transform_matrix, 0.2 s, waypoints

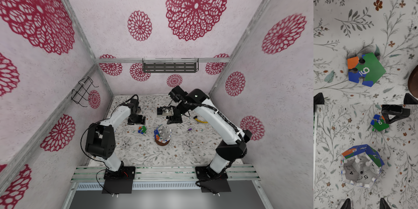R 243 -13 281, 1 43 -90, 100 6 4, 34. L 322 202 99, 6 -19 -98, -10 -98 18, 93. Camera -56 59 799, 64 0 -77, 0 -100 0
right matrix: -0.068 0.998 0.011 0.243 0.901 0.057 0.431 -0.013 0.429 0.039 -0.902 0.281; gripper: 0.034
left matrix: 0.993 -0.098 0.060 0.322 -0.085 -0.978 -0.190 0.202 0.078 0.184 -0.980 0.099; gripper: 0.093

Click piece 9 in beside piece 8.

right matrix: -0.219 0.970 -0.107 0.242 0.855 0.243 0.458 -0.009 0.470 0.009 -0.882 0.266; gripper: 0.035
left matrix: 0.994 -0.109 -0.020 0.308 -0.111 -0.972 -0.205 0.196 0.003 0.206 -0.979 0.081
